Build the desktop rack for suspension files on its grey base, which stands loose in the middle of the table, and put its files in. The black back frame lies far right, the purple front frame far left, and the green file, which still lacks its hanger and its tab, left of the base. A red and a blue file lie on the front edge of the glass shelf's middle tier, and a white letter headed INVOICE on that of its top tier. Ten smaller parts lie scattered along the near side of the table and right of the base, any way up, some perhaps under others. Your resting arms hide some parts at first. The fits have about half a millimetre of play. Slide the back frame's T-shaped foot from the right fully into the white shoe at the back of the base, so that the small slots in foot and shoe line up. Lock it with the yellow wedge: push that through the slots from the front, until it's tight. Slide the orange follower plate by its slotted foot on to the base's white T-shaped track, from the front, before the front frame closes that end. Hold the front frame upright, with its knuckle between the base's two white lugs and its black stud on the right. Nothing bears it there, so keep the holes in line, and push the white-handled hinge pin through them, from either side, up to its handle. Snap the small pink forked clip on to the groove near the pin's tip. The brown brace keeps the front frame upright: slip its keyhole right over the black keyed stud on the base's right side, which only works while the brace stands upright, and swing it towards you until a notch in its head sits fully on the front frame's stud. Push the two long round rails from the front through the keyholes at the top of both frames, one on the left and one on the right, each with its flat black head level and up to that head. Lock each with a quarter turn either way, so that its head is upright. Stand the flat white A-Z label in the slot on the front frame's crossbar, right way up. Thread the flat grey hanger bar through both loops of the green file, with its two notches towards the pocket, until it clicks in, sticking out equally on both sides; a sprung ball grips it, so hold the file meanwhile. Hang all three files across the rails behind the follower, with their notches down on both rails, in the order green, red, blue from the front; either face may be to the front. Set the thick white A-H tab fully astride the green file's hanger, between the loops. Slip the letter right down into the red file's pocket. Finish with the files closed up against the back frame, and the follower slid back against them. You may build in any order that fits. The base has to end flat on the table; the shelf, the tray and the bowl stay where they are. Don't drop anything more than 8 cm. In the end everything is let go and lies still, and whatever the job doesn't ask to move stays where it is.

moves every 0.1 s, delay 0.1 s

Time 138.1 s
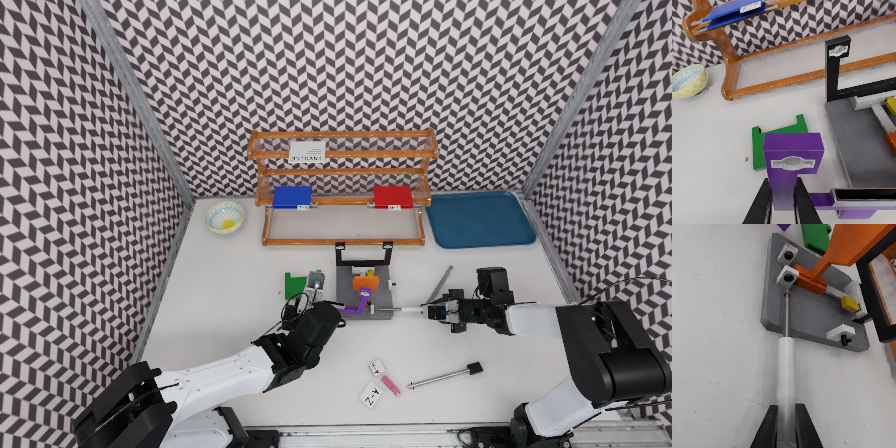C549 R550708357424557531500451587013 L480684356496543590597525493016

L537466508517495493490
L533466509516494492490
L530467508515495492490
L524470506513496492490
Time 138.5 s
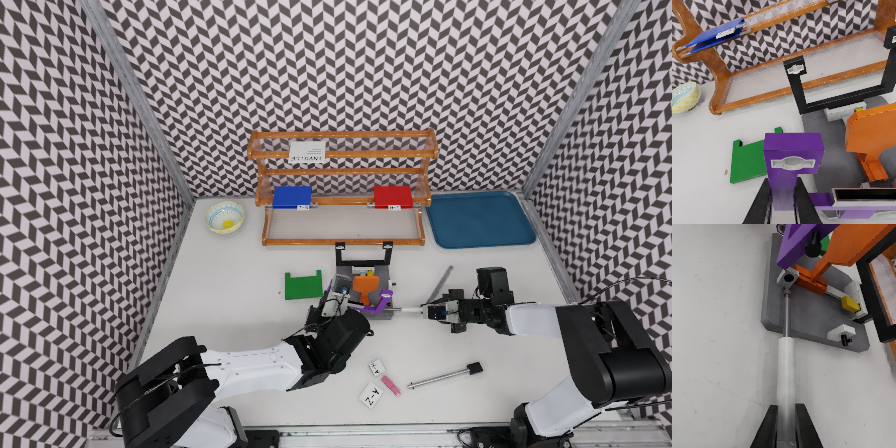C549 R550708357424557531500451587013 L492683356495536593596528494016

L521472506512496492490
L518476505510496493490
L517480505509497495490
L513480504508497494490
